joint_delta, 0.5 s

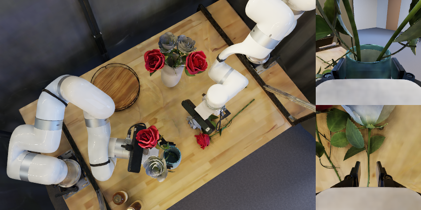R joints 198 -9 -183 46 0 46 9, -112 -162 75, 2 -18 -98, 99 13 0, 32. L joints 47 67 -49 20 41 -76 54, -204 123 183, -65 -76 -3, -76 65 0, 78. Camera -252 230 1258, 23 -15 -96, -55 -84 0

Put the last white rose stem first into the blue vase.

R500480500495501474499497 L500500500500500500500489
